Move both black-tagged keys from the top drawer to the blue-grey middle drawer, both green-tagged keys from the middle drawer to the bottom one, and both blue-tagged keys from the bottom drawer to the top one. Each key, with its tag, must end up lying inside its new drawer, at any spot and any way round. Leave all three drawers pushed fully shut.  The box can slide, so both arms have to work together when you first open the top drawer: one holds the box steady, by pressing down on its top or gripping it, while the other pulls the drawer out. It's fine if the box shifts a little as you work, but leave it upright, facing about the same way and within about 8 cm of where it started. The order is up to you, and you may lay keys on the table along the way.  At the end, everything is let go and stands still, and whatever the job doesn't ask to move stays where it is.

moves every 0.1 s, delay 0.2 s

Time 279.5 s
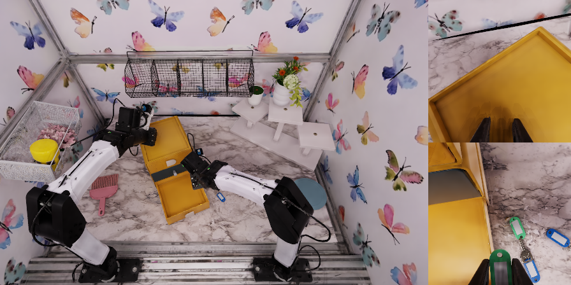C552 R489698358490586550597499522021 L437667394517569571597500476020

R490492474509514504500 L490558468476501506500
R489502477503509502500 L490558468476501505500
R495504487500506500500 L491558468476501505500
R496511498494500498500 L491558468476500505500
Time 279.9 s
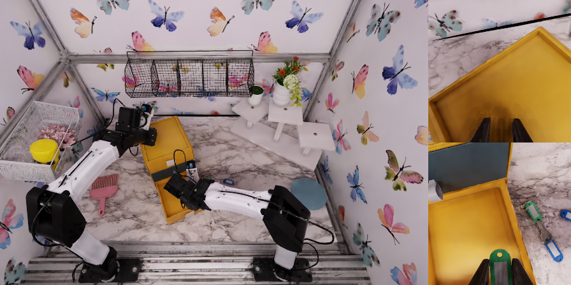C552 R481696346491579560599502512021 L437667394517569571597500476020

R496514506490493497500 L490558468476500506500
R493523511485488496500 L490558468476501506500
R492531514483485495500 L491558468476501506500
R492525510487487496500 L491558468476501505500
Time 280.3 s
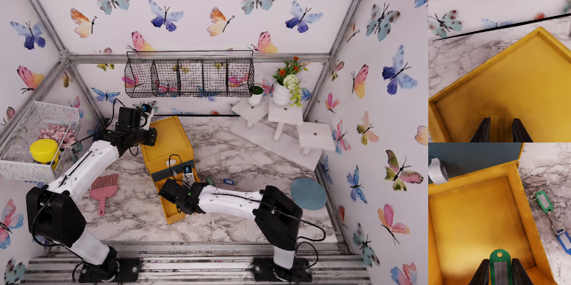C552 R478700343492582557599502512021 L437667394517569571597500476020

R492522506491489498500 L491558468476500505500
R492516505494491500500 L491558468476500506500
R492515508496493501500 L490558468476500506500
R493514509497495501500 L490558468476501506500
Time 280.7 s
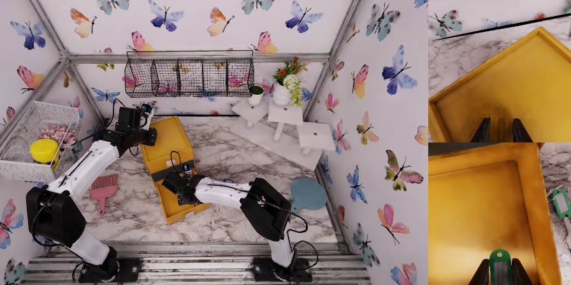C552 R477711347492590543597498522021 L437667394517569571597500476020

R495511510498496501500 L490558468476501505500
R496508509499497501500 L491558468476501505500
R496505508 L491558468476500505500
R497505508 L490558468476500506500
